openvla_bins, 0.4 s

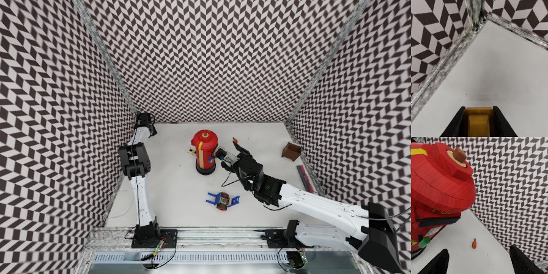R 108 55 634, -28 -59 75, 62 -71 -34, 71. L -406 -25 991, -36 10 93, 83 -41 37, 32. Camera 797, -1 -63 -78

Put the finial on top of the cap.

128 128 128 128 128 128 201 154 129 81 87 135 133 0
